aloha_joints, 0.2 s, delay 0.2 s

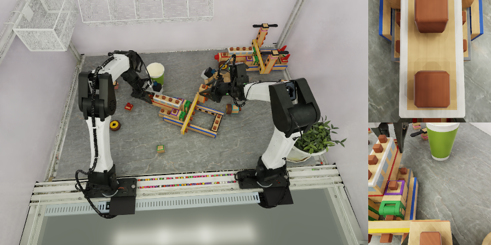R joints 12 103 54 6 -44 -32, 391 -96 99, 35 80 -49, 91 -42 -4, 31. L joints -10 132 108 -73 30 106, 393 145 53, -22 -45 -86, -91 42 1, 31. Camera -163 7 844, 47 -1 -88, -6 -100 -2
[-0.179, 2.311, 1.883, -1.279, 0.515, 1.852, 0.34, 0.217, 1.805, 0.937, 0.108, -0.774, -0.554, 0.34]

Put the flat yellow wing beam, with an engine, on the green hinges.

[-0.179, 2.311, 1.883, -1.282, 0.514, 1.859, 0.00, 0.223, 1.788, 0.927, 0.118, -0.754, -0.574, 0.00]
